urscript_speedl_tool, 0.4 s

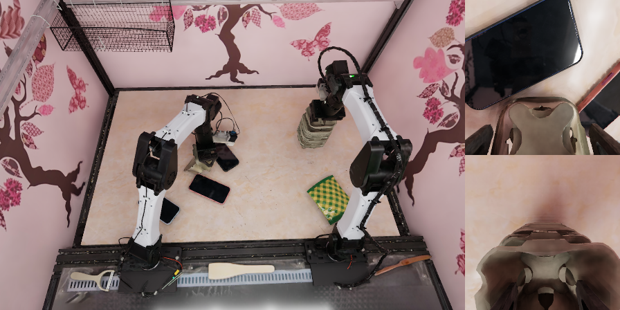R 321 746 573, -2 97 26, 100 0 7, 55. L -91 851 483, 4 99 -13, 19 -14 -97, 92. Camera 917, 0 87 49, 100 0 0

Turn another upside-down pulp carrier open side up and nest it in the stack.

speedl(in_tool([-0.009, 0.000, 0.022, 0.01, 0.00, 0.00]), a=5) # right
rq_move(84) # right
speedl(in_tool([0.001, 0.001, 0.005, 0.00, 0.00, 0.00]), a=5) # left
rq_move(23) # left
